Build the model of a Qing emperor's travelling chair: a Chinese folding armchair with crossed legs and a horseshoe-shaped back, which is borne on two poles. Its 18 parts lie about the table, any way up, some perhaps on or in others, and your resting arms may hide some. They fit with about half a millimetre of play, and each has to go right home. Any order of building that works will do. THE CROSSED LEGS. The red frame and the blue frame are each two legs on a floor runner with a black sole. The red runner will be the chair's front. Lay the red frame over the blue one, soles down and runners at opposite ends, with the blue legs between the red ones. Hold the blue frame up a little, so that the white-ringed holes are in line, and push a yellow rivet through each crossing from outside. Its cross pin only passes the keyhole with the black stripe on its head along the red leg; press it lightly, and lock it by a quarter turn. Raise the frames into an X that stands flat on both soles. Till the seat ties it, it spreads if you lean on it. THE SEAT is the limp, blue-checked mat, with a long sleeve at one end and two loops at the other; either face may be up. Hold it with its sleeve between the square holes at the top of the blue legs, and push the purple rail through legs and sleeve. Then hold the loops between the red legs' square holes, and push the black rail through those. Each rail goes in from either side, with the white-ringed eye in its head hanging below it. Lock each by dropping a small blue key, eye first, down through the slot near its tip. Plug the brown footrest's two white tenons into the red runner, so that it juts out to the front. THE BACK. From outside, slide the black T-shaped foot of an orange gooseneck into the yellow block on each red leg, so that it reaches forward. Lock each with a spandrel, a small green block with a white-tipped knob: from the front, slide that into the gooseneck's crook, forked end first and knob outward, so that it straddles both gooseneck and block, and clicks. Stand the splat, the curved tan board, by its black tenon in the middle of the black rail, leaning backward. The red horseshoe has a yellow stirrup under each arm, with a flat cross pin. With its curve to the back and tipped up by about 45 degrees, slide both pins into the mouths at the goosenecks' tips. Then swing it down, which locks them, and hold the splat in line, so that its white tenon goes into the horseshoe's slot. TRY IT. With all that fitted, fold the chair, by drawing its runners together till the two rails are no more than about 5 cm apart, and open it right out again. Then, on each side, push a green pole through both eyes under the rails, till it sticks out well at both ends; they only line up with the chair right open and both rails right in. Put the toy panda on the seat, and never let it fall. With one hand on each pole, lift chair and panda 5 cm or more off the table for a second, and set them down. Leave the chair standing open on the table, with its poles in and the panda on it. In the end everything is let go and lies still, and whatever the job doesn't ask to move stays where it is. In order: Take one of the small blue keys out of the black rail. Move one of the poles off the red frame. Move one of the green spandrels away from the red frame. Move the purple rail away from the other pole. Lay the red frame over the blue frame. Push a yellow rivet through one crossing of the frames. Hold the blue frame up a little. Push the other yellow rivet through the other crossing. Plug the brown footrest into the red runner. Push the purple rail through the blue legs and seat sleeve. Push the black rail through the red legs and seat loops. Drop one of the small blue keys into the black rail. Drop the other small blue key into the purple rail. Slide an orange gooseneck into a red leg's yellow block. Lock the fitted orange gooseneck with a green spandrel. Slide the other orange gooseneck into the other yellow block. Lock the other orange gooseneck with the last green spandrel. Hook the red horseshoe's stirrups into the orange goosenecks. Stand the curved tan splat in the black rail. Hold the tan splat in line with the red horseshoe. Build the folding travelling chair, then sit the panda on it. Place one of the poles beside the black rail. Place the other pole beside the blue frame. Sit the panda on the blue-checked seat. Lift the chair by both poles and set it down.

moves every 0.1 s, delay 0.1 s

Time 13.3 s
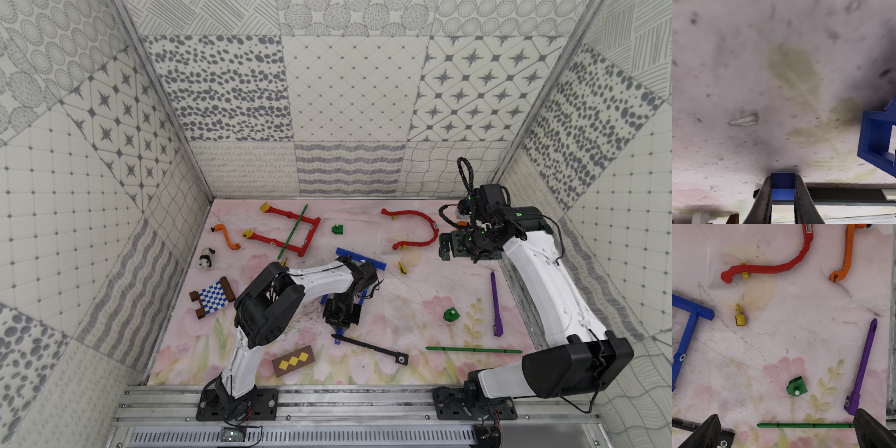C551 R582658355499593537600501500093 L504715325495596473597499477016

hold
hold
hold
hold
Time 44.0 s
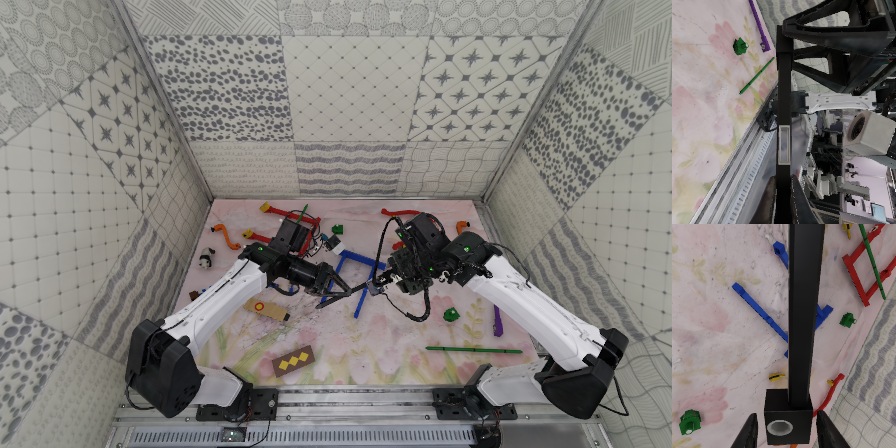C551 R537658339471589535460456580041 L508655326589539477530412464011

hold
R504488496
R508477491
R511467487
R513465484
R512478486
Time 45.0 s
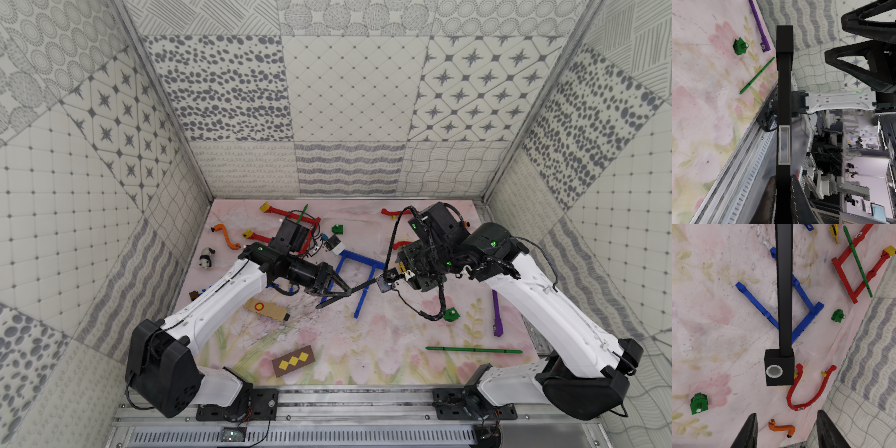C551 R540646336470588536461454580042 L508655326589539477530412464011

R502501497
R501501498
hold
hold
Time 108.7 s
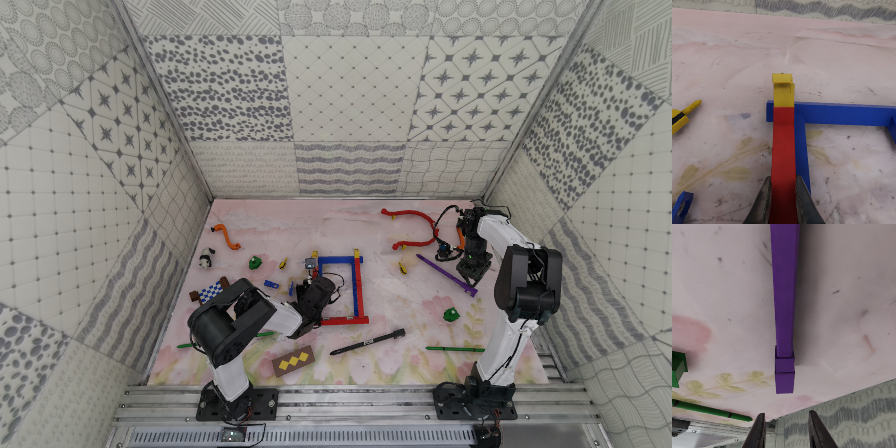C551 R610702356522595477571500570030 L484707366500550587600495503017

L500485503504499494490
L501486504504499495490
L502489504504500496490
L503492503503500497490
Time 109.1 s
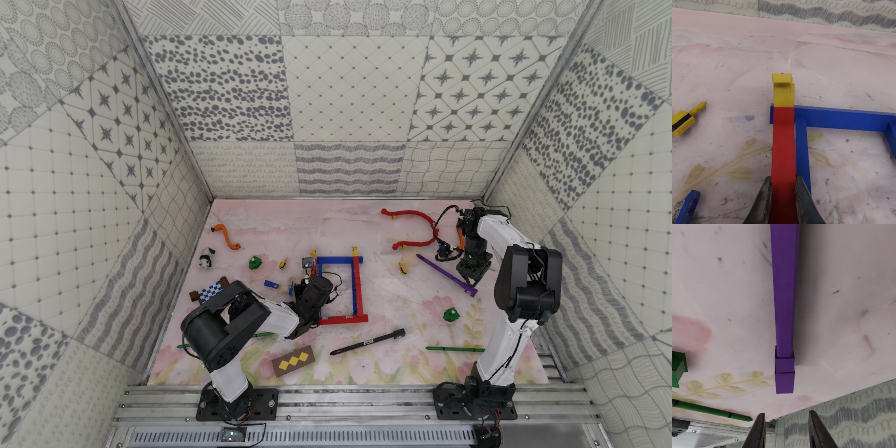C551 R610702356522595477571500570030 L483705366501549587600492504017

L503494503503500498490
L503495502
L502495502
L502497502
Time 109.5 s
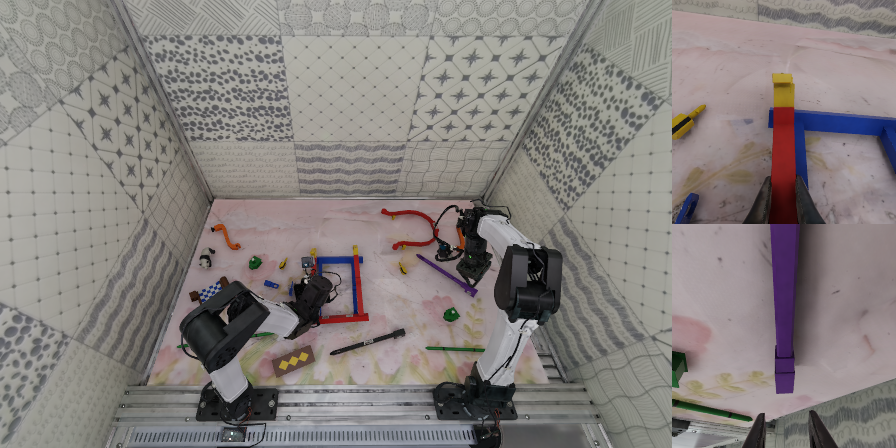C551 R610702356522595477571500570030 L483704366501548588599490504017

L501498501
hold
hold
hold
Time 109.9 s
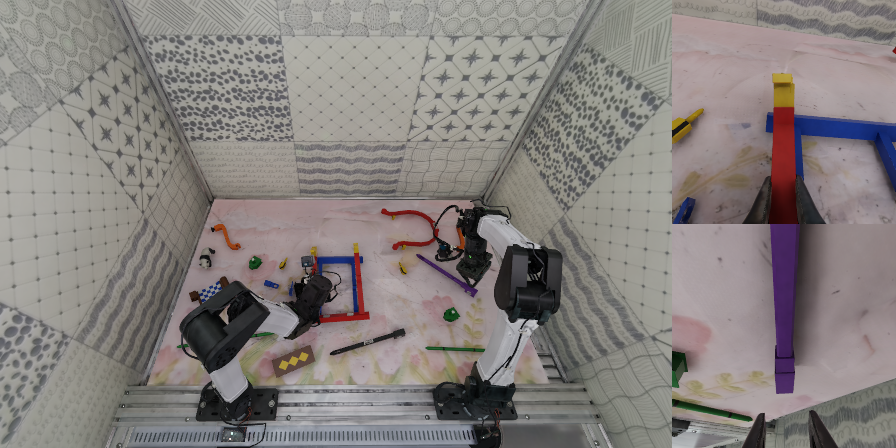C551 R610702356522595477571500570030 L483703367502547588599489504017

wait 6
L499506500499500501490
L499510500499501500490
L499513499
L500515499
L501515499
L503516498497502500490
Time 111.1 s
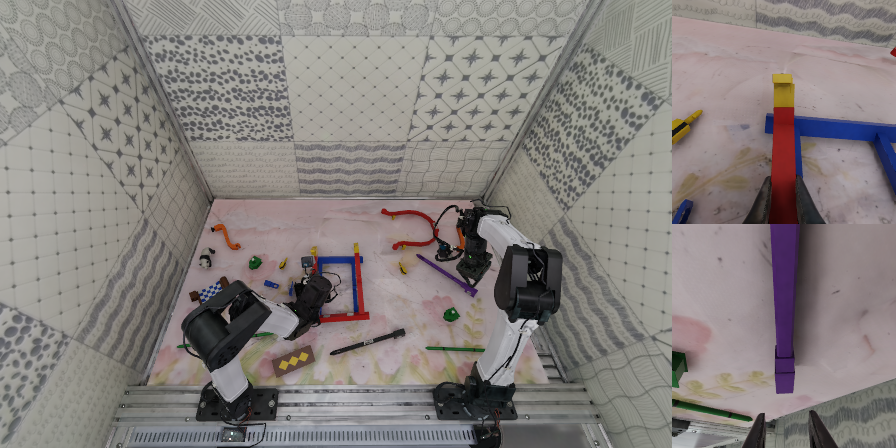C551 R610702356522595477571500570030 L483703367503545589599488503017

L503515497497502501490
L504514497497502501490
L504514497497501503490
L503514498496501504490
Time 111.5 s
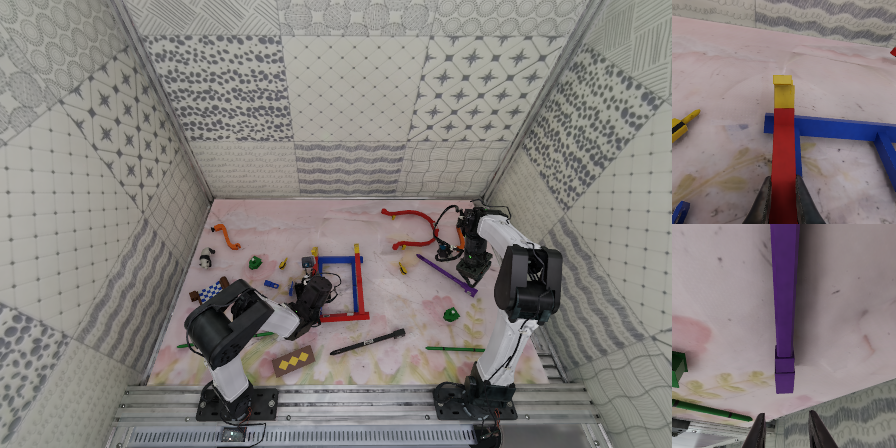C551 R610702356522595477571500570030 L484704367503545589599488503017

L503515498496501506490
L503515498496501507490
L502515497496501508490
L502515497496501508490
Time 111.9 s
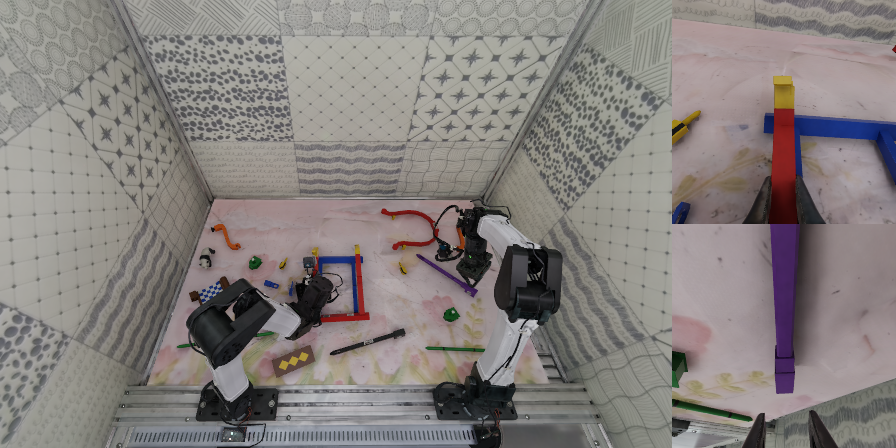C551 R610702356522595477571500570030 L484704367501545589600491503017

L502516497496500508490
L501516497496500508490
L501516497496500507490
L501516497496501505490
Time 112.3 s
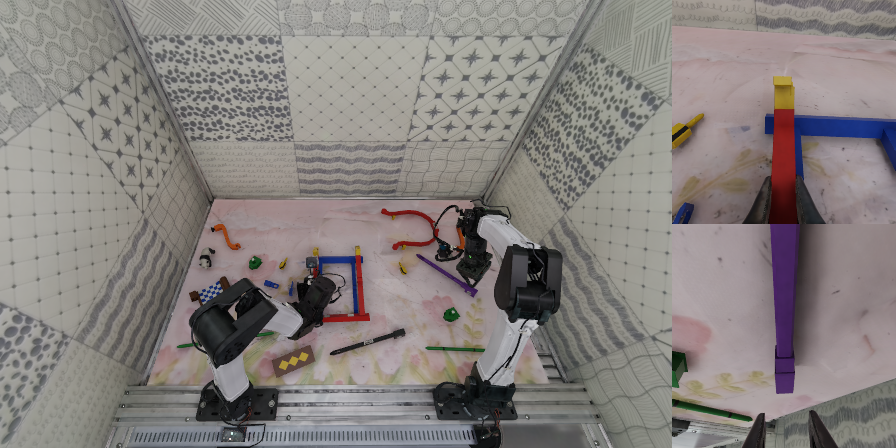C551 R610702356522595477571500570031 L484704367499544590600496503017

L501517497495501504490
L501517497495501503490
L501517497495501503490
L500516497495501503490
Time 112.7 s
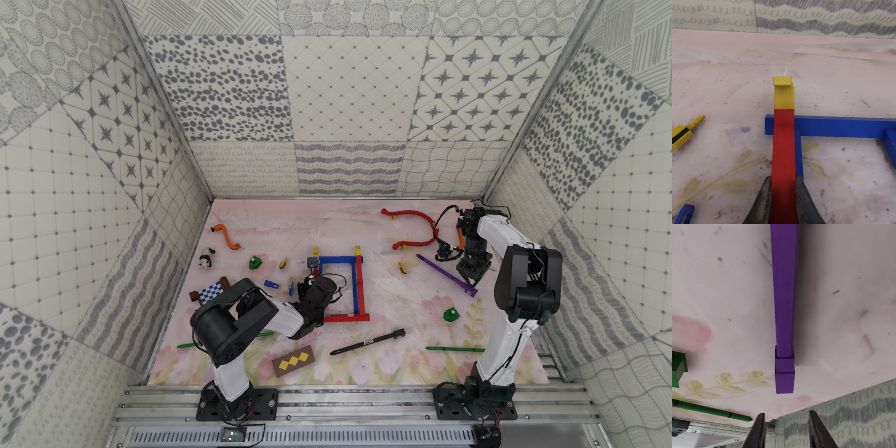C551 R610702356522595477571500570031 L485704367498544590600497503017

L500516496495501503490
L500516496495501502490
L499516495495501502490
L499516495495501502490
L499516495495501502490
L499516495495501502490
L499516495495501502490
L498511496497501499490
L496506497498501496490
L495502498500501493490
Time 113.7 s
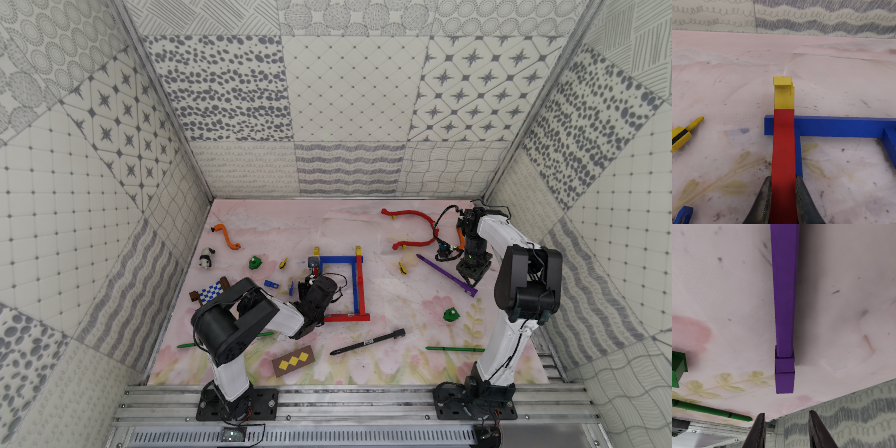C551 R610702356522595477571500570031 L485704368498544590600498503017

L495497498502501491490
L495498498501501492490
L495499498500500494490
L495499498499500497490
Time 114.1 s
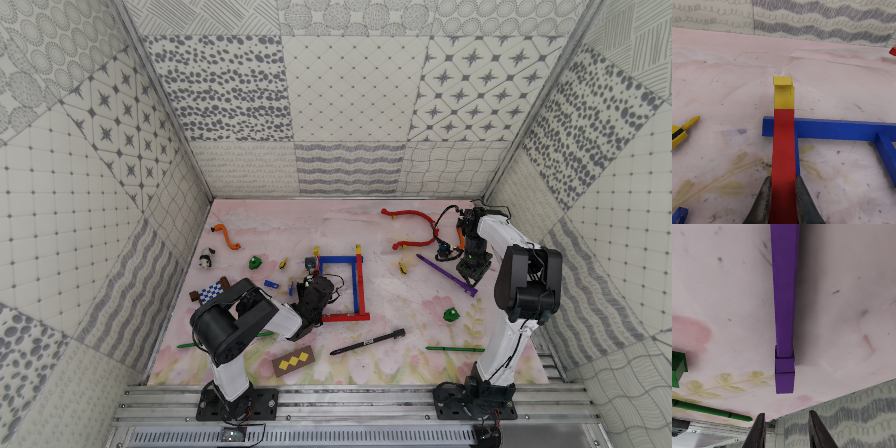C551 R610702356522595477571500570031 L485703367501542591600492502017

L495499498
L496499498
L495499498
L496499498
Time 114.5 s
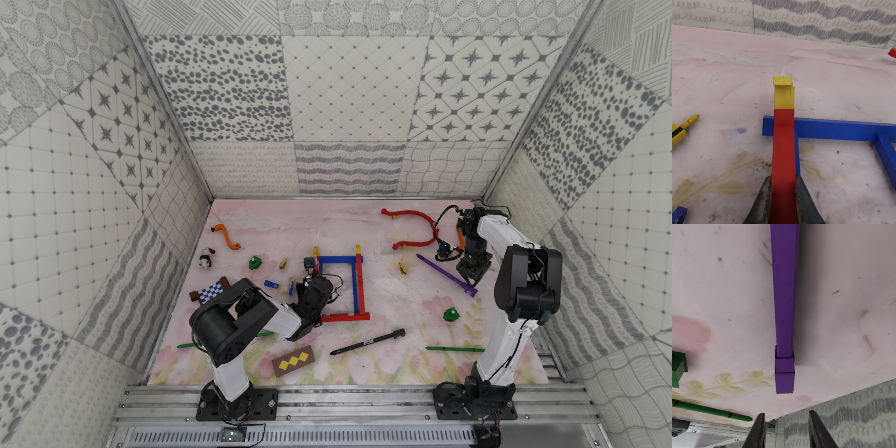C551 R610702356522595477571500570031 L485703367502542591600491502017

L497498499
L501496500
L503493502503500498490
L503492503503500497490
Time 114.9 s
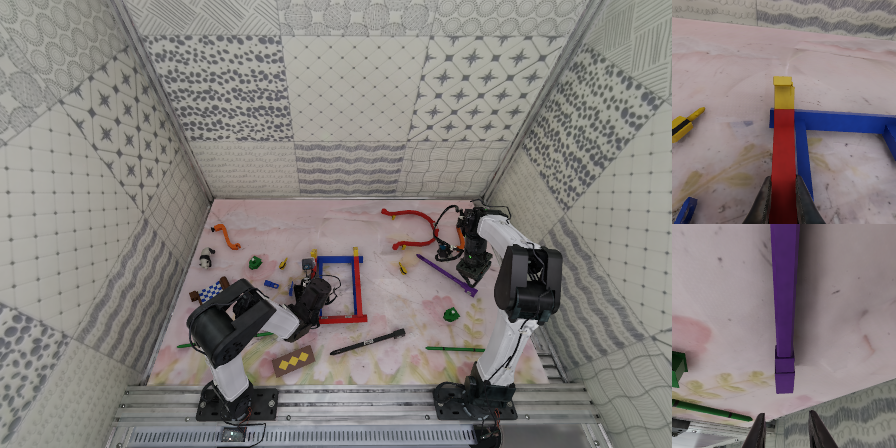C551 R610702356522595477571500570031 L483705366502545589600492502017

L503494502502500498490
L503494502502500498490
L503495502
L502496502
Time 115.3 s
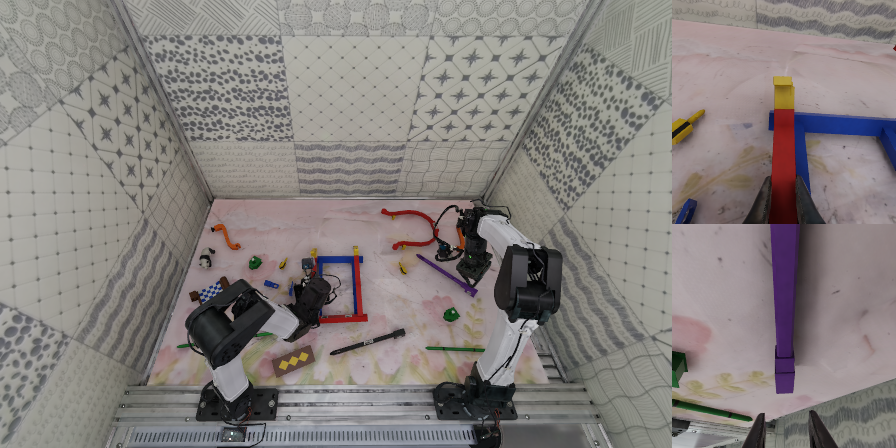C551 R610702356522595477571500570031 L483704366502544590600491502017

L502497502
L503502502502500498490
L504505503503500497490
L504509503503500497490
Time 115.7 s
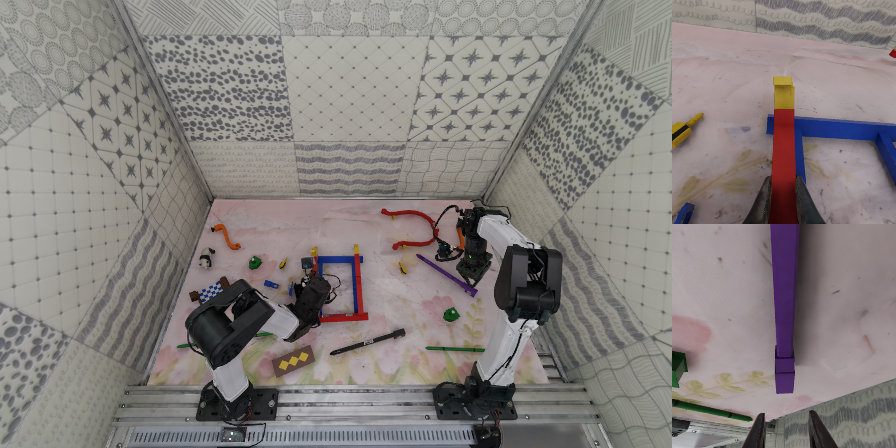C551 R610702356522595477571500570031 L483703367503542591599488502017

L503512501
L503512499
L503513497498500502490
L503514497497500503490
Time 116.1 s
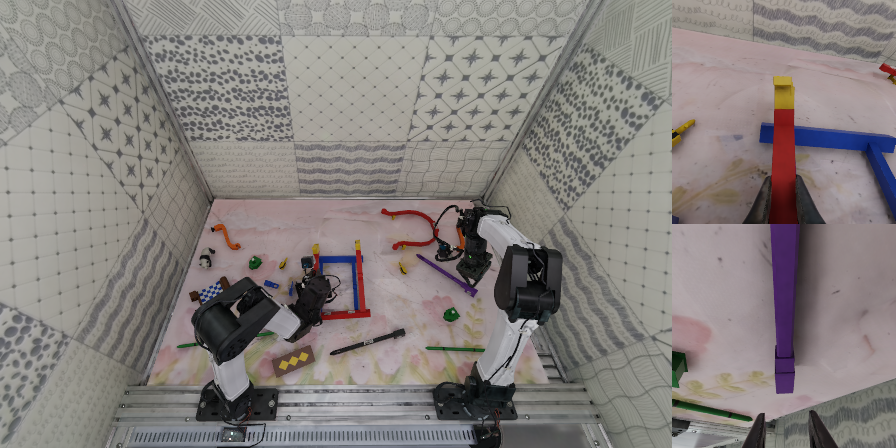C551 R610702356522595477571500570031 L485702368504538592599484502017

L503515497497500505490
L503515497497500507490
L503516497496500508490
L503517497496501509490
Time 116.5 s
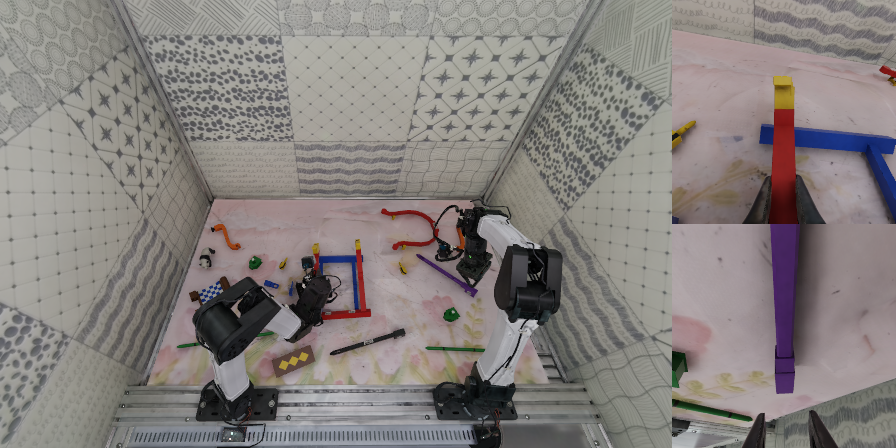C551 R610702356522595477571500570031 L485701369503537593599485503017

L502518496496501510490
L500519496495500511490
L500520496495500511490
L499521496495500512490
